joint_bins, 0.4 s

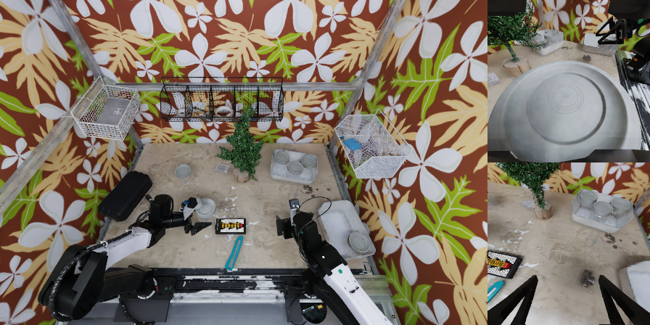R joints 26 28 22 -29 14 7, 226 -235 144, 82 14 -56, 19 -98 4, 89. L joints -16 71 21 17 48 22, 242 98 119, 31 -87 -37, -93 -35 5, 75. Camera -119 -57 906, 63 0 -78, -1 -100 0

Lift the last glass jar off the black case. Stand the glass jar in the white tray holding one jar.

100 144 138 127 54 85 249 93 155 151 130 130 131 169
